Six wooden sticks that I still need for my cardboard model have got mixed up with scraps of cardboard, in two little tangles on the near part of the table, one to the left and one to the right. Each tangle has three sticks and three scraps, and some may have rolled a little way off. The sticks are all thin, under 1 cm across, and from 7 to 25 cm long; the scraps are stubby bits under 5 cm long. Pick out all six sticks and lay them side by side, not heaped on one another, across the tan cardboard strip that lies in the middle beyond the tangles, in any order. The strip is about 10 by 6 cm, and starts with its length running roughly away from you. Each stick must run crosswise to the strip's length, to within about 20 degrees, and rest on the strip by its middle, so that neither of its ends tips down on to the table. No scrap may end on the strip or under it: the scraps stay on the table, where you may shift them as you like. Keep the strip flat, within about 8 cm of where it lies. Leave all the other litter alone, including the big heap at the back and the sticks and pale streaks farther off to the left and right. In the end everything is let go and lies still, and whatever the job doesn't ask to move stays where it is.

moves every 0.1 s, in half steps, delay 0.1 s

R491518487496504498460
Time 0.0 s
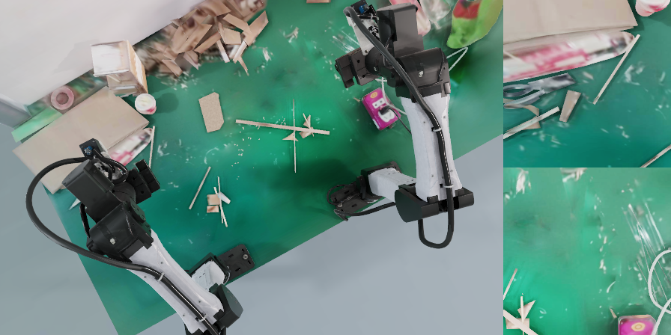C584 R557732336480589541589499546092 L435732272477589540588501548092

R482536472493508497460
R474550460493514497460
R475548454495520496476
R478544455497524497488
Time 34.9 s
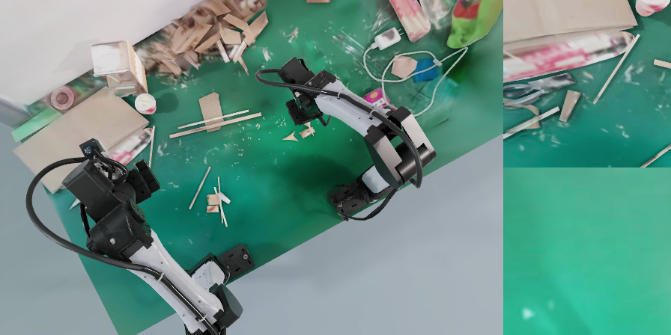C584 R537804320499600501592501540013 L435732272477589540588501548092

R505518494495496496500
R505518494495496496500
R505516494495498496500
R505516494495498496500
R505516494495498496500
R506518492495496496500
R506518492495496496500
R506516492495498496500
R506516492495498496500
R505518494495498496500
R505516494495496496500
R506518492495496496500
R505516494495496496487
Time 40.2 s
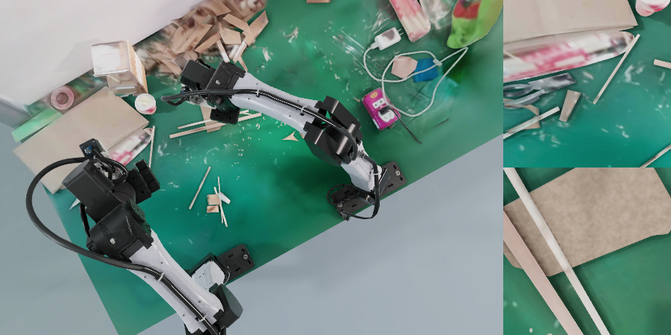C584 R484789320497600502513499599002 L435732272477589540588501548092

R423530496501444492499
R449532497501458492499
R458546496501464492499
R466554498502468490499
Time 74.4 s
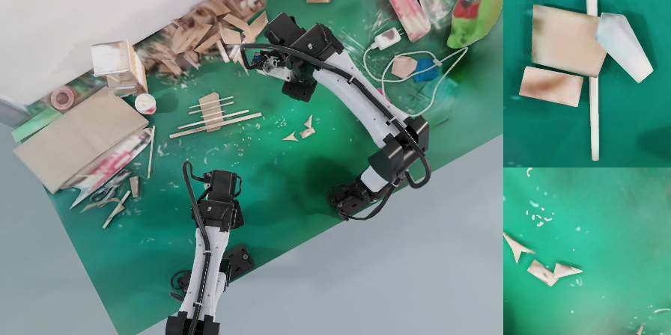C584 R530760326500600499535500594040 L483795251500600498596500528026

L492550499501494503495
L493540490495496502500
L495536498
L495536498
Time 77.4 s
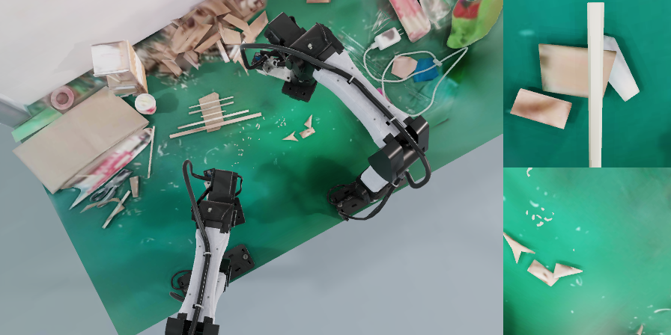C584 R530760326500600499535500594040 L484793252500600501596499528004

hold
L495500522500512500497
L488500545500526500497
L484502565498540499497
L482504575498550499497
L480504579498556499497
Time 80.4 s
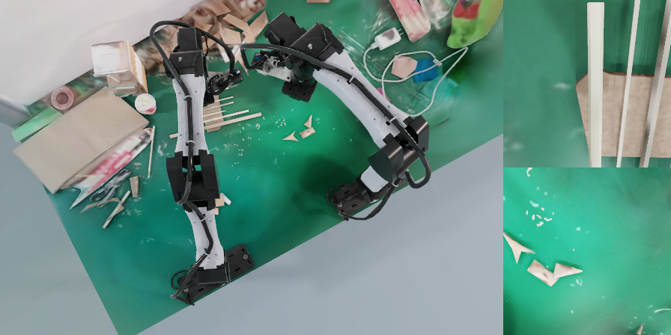C584 R530760326500600499535500594040 L468794331500600501526501404004

L491546496493504497497
L490550493493504497497
L492556490491502496497
L491560485491502496497
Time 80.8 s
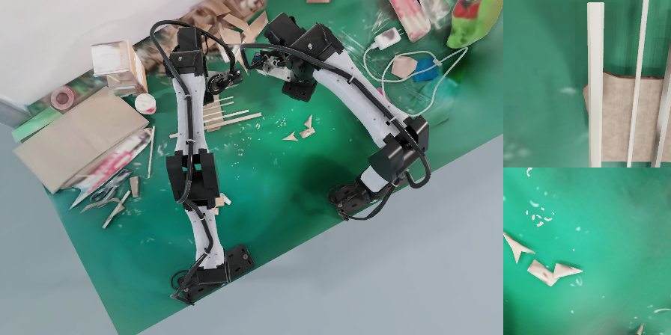C584 R530760326500600499535500594040 L468795333500600503525503403004

L492562483489502495497
L493554481489502495497
L492546483489500495497
L494544484489500495497
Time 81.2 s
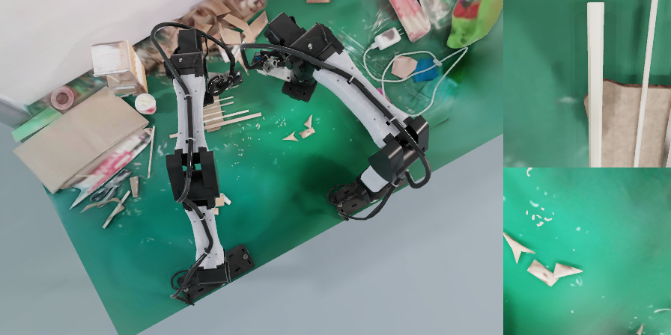C584 R530760326500600499535500594040 L468798333500600503524503403004

L494542484489500495497
L494542484489500495497
L494542484489500495497
L496538485491500496497
L500522491
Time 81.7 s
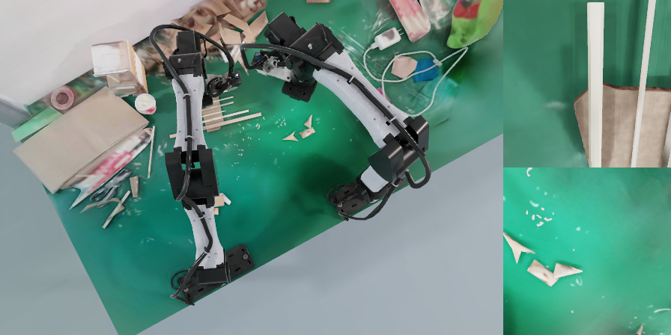C584 R530760326500600499535500594040 L467802331501600499525499403004

L503506499
hold
hold
L502500501500502500514
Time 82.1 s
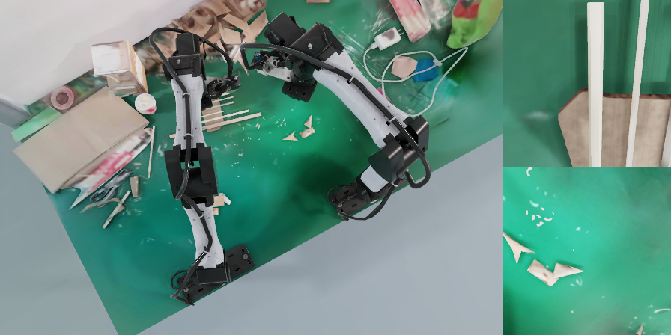C584 R530760326500600499535500594040 L467803330501600498525498403004

L502500501500500500506
hold
hold
hold
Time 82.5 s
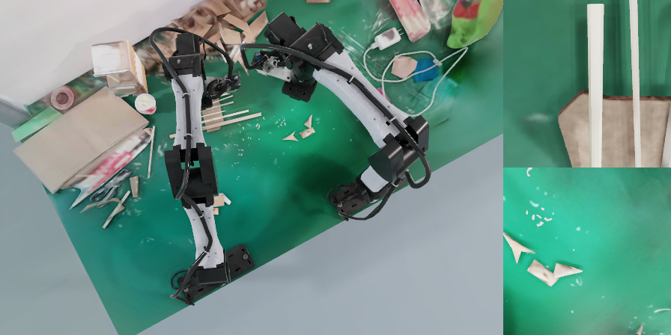C584 R530760326500600499535500594040 L467803330502600498524498403009

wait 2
L498488504504500502500
L499476506506500501500
L498454510513500501500
L498432514517500501500
L496394500516496503500
L491358485516494503500
L481352469518486504531
L469368462520478505531
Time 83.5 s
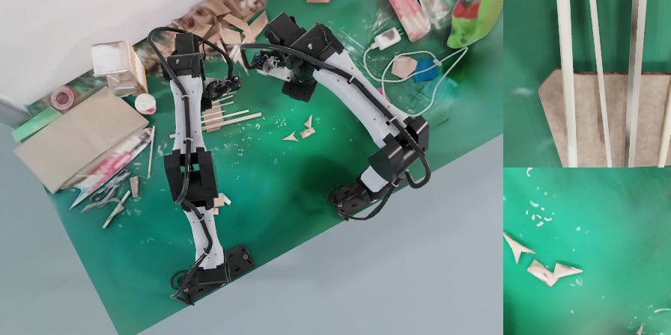C584 R530760326500600499535500594040 L467793328502600499525499403025

L461394441512472503515
L471434447504478502500
L473448444501476503500
L472448435501474503500
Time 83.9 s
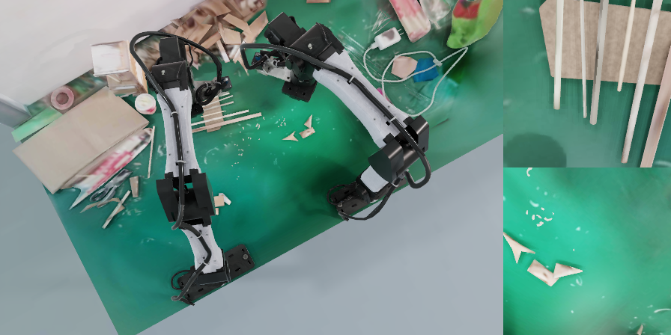C584 R530760326500600499535500594040 L462783320501600502535501407039

L465436423503470503500
L469436442506476505500
L470438440506476505500
L469444431502474505500
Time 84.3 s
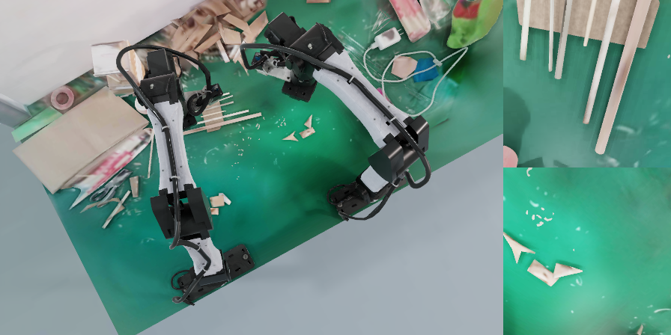C584 R530760326500600499535500594040 L458777312501600502546501411039

L463442417500470504500
L470448440504476506500
L471448439504476506500
L470450430502474505500
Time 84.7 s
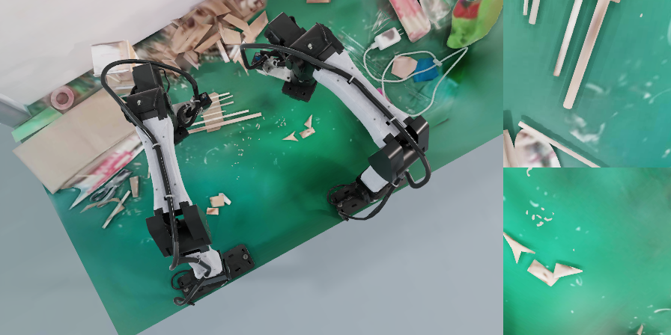C584 R530760326500600499535500594040 L454773302502600500556499417039

L464446420500472504500
L471450437504476506500
L476456445504480506500
L482464448502482505500
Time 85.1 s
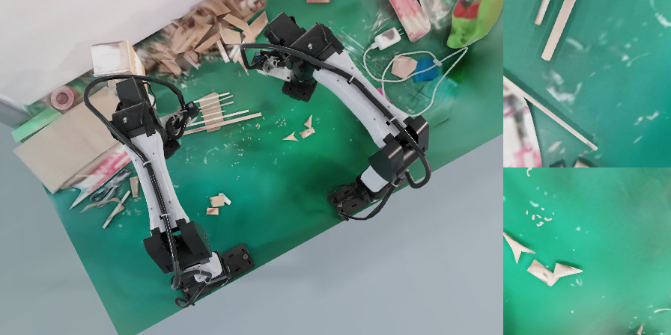C584 R530760326500600499535500594040 L449768293502600499566498425039

L481466450500482504500
L483466455502484505500
L487468461502488505500
L490470463502490505500
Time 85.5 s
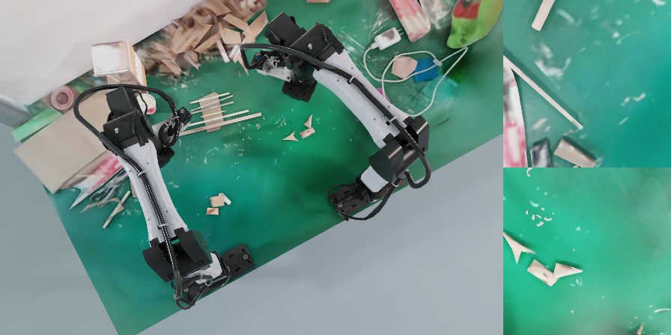C584 R530760326500600499535500594040 L446765288502600498571497430039

L491472465502490505500
L491472467501490507500
L491472467501490507500
L491472467501490507500
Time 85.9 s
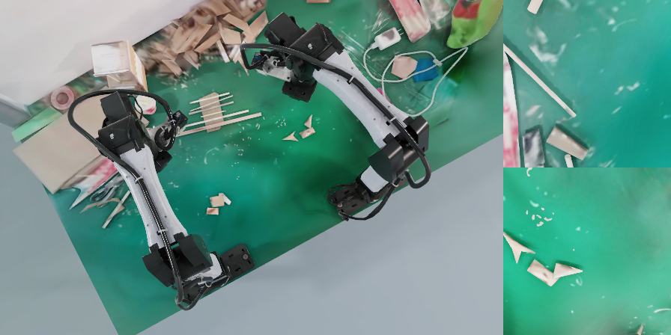C584 R530760326500600499535500594040 L445764285503600497573496432039

L493474473504492506500
L495478476504494506500
L496480479504496506500
L497480481502496505500
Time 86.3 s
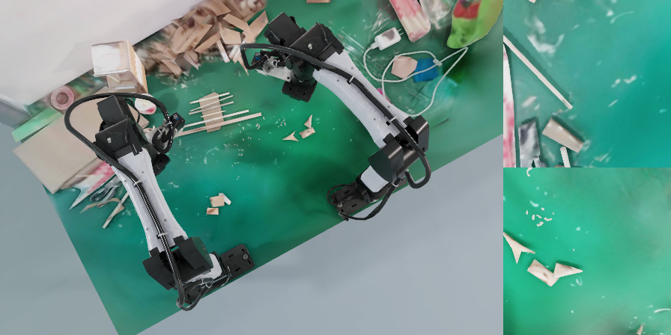C584 R530760326500600499535500594040 L445763284503600497574496433039

L497480481502496505500
L498480484504496506500
L498484486502496505500
L498490490
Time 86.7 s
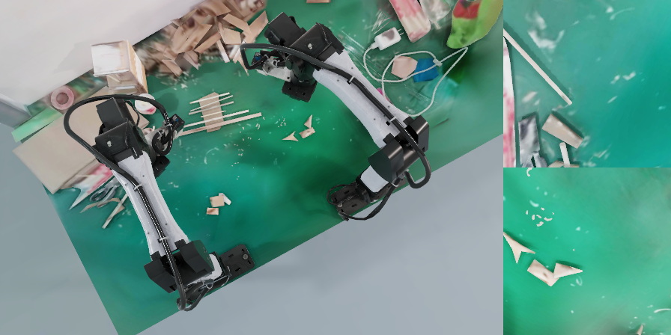C584 R530760326500600499535500594040 L445761283501600500575499434039

L498498495
hold
hold
hold
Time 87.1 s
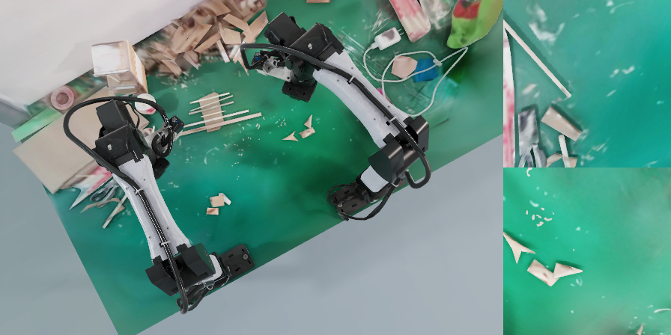C584 R530760326500600499535500594040 L444761282500600499576499435039

hold
hold
hold
hold
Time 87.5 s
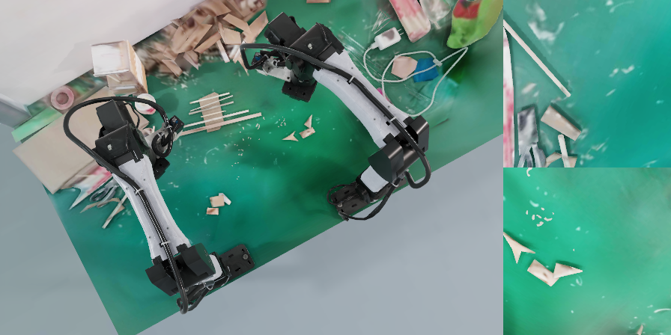C584 R530760326500600499535500594040 L444761282500600499576499435039

hold
hold
hold
hold
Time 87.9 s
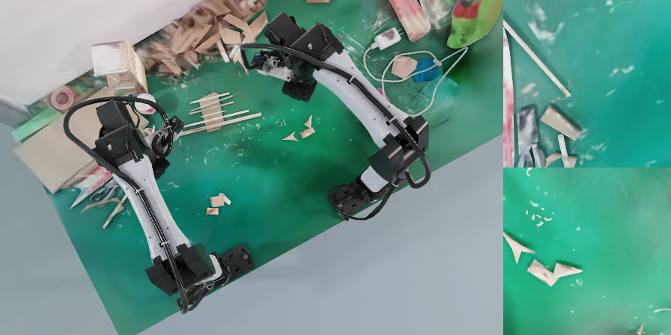C584 R530760326500600499535500594040 L444761282500600499576499435039

hold
hold
hold
hold
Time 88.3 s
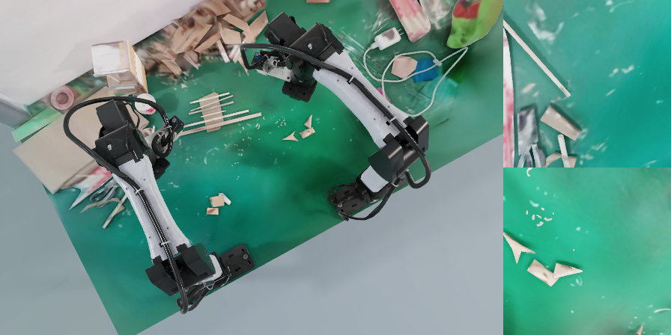C584 R530760326500600499535500594040 L444761282500600499576499435039

done
